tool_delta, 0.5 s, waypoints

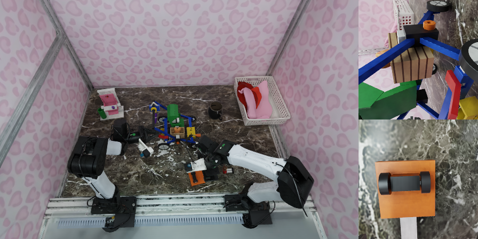R 113 910 319, -25 97 2, -21 -7 98, 93. L -119 872 493, 93 21 31, -20 98 -7, 0. Camera 986, 0 83 55, 100 0 0

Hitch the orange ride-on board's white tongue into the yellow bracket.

R500487508508502499501 L500500500500500500500
